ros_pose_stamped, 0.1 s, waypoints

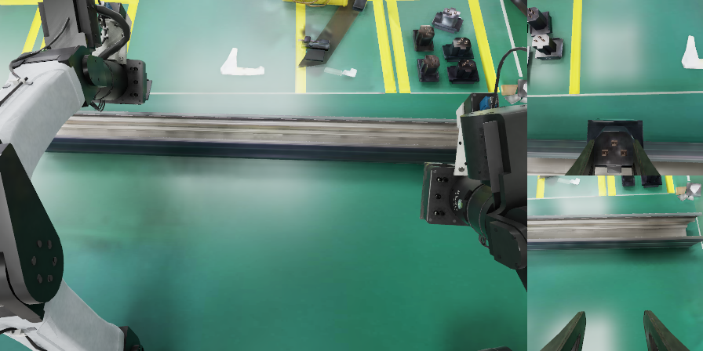R 248 -200 167, 58 -4 -82, -4 -100 1, 55. L 457 284 113, 59 2 -81, -3 -100 -5, 32. Camera -5 1 699, 44 7 -89, 4 -100 -6
right_pose: {position: {x: 0.2477, y: -0.2003, z: 0.1671}, orientation: {x: 0.953, y: -0.019, z: 0.302, w: 0.013}}
right_gripper: {position: 0.0545}
left_pose: {position: {x: 0.4569, y: 0.2836, z: 0.1131}, orientation: {x: -0.951, y: 0.021, z: -0.307, w: 0.017}}
left_gripper: {position: 0.0316}

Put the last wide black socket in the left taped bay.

right_pose: {position: {x: 0.2477, y: -0.2006, z: 0.1670}, orientation: {x: 0.952, y: -0.018, z: 0.305, w: 0.012}}
right_gripper: {position: 0.0543}
left_pose: {position: {x: 0.4908, y: 0.3207, z: 0.1084}, orientation: {x: -0.948, y: 0.052, z: -0.314, w: 0.002}}
left_gripper: {position: 0.0000}
